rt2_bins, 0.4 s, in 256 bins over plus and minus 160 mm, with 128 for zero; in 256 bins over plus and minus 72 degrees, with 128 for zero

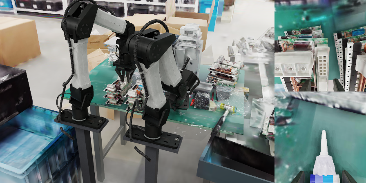R 253 -177 15, 66 21 -72, 28 -96 -1, 50. L 261 65 95, 1 1 -100, -11 -99 -1, 31. Camera -725 -368 638, 81 31 -49, 36 -93 0

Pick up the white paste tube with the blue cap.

0 128 129 127 128 128 129 133 128 128 128 128 128 128 173
